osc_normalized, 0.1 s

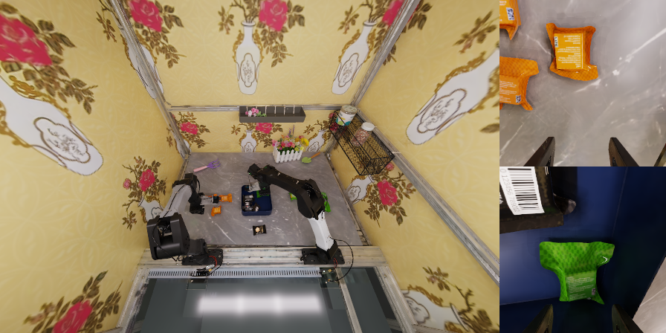R 360 -28 59, 22 -9 -97, 97 9 21, 49. L 222 332 94, 1 -8 -100, -99 -13 0, 49. Camera -130 55 882, 64 1 -77, 0 -100 -1

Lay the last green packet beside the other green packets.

[-0.001, -0.003, -0.016, 0.000, 0.000, 0.000, -0.05, 0.000, 0.000, 0.000, 0.000, 0.000, 0.000, -0.05]
